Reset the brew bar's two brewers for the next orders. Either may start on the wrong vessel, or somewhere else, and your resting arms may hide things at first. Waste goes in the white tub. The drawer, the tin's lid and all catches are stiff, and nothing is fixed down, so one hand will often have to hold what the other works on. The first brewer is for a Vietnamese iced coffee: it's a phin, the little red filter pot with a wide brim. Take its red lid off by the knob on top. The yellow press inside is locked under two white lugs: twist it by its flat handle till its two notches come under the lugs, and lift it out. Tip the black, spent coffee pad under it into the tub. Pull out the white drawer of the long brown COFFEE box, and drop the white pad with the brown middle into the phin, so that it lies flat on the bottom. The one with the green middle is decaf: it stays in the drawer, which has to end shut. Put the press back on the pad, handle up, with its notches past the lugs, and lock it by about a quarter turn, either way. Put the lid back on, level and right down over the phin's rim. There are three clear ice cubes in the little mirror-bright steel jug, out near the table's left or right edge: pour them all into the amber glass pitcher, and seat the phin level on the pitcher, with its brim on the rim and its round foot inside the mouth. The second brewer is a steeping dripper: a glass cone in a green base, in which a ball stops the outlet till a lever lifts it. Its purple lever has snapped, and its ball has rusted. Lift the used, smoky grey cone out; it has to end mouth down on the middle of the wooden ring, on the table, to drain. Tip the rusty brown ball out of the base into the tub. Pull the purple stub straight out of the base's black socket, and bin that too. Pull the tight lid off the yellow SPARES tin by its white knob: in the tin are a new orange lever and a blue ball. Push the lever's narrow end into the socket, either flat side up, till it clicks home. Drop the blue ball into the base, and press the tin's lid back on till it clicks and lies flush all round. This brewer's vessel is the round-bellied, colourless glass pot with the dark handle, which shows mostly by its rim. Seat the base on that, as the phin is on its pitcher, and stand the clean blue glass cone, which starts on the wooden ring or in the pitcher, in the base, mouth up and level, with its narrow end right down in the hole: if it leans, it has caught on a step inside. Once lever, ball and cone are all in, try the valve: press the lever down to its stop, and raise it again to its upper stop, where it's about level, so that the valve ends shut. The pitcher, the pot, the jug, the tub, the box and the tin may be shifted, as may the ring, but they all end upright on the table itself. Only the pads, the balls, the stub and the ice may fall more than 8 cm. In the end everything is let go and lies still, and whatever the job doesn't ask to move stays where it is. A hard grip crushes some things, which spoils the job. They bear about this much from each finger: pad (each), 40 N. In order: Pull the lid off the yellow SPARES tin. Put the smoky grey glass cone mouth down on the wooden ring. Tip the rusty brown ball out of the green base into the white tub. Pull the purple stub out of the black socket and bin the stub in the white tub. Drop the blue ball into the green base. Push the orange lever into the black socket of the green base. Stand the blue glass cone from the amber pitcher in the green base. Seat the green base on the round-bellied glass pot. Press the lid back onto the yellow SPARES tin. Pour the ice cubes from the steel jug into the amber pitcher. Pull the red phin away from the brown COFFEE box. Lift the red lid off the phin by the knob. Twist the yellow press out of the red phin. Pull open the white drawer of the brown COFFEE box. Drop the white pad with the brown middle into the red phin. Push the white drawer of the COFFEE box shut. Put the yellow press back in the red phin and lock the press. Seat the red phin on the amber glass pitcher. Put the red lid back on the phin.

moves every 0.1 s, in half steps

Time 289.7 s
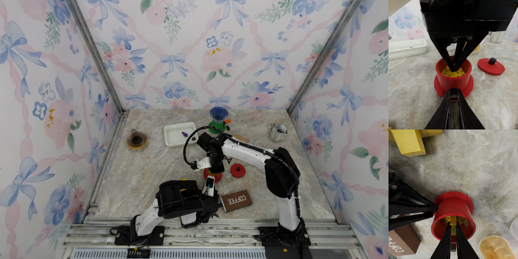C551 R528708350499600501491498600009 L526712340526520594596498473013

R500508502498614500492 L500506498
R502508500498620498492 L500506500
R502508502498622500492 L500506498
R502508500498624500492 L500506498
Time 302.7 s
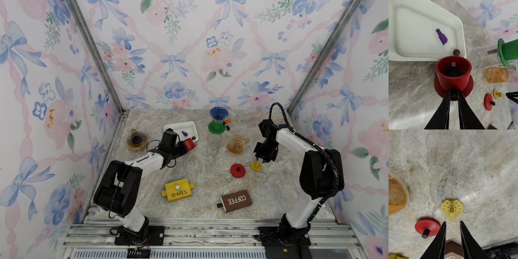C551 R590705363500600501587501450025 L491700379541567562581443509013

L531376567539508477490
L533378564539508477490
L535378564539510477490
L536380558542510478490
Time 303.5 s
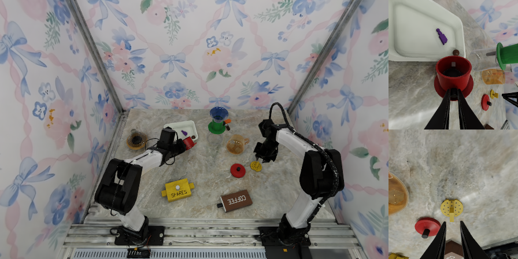C551 R590705363500600501587501450025 L491698381543566561579440510013

L535384554544508482490
L530396546540506485490
L523418535535504487490
L515436524527502490490
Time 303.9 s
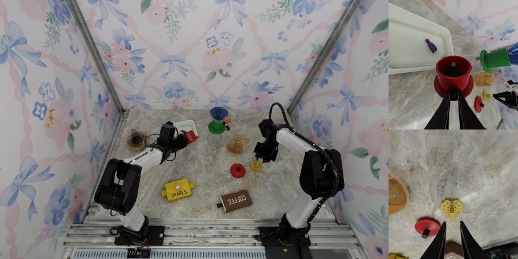C551 R590705363500600501587501450025 L493691386547559565576436503013

L509446521523500493490
L506456517520500495490
L506470513514500496490
L503484510508500497490
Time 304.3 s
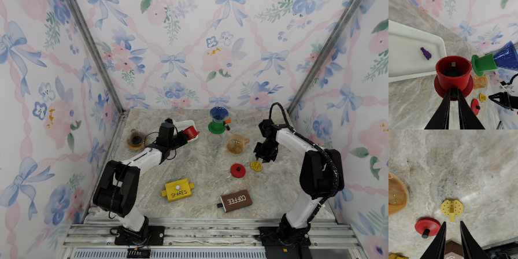C551 R590705363500600501587501450025 L494686388549552570575434497013

L503492506
hold
hold
hold
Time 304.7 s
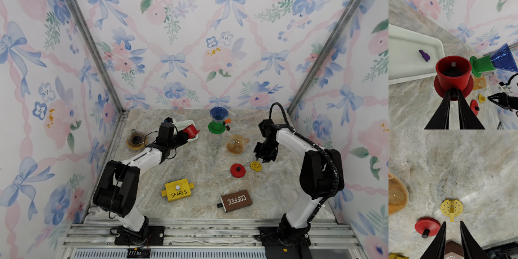C551 R590705363500600501587501450025 L494684388549551571574433496013

L500504500
L500504498
L500504498
L500506498
L500504498
L500504498
L500504498
L499504504
L497504510
L496504517
L494508519
L494518517
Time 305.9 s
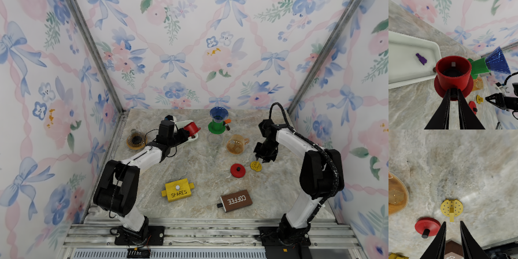C551 R590705363500600501587501450025 L496681390551548571573432494013

L493526511495500505490
L491528507495500505490
L491526505495500505490
L488524504495500505490
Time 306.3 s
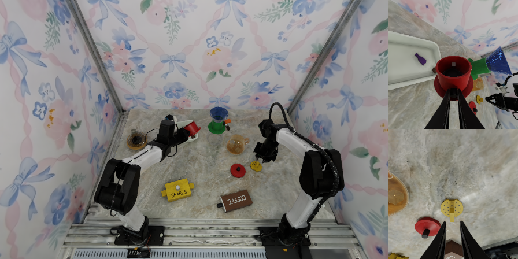C551 R590705363500600501587501450025 L496682391551549571573432494013

L489524506495498505490
L489524506495498505490
L490522503497498504490
L494516501
